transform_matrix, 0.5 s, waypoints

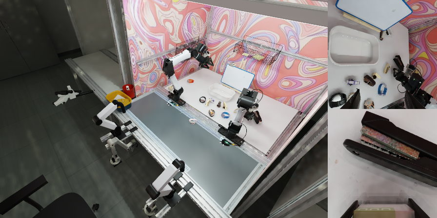R 294 -294 25, 60 -23 -76, -34 -94 2, 57. L 273 172 332, 58 -57 -58, 3 -70 71, 53. Camera -926 -566 1037, 49 56 -67, 75 -66 0
right matrix: 0.723 -0.337 0.604 0.294 -0.242 -0.941 -0.235 -0.294 0.647 0.023 -0.762 0.025; gripper: 0.057
left matrix: 0.811 0.032 0.584 0.273 0.436 -0.699 -0.566 0.172 0.390 0.714 -0.581 0.332; gripper: 0.053

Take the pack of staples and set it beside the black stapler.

right matrix: 0.715 -0.344 0.609 0.293 -0.250 -0.939 -0.236 -0.293 0.653 0.017 -0.757 0.010; gripper: 0.052
left matrix: 0.810 0.034 0.586 0.273 0.438 -0.700 -0.565 0.172 0.391 0.714 -0.581 0.331; gripper: 0.054
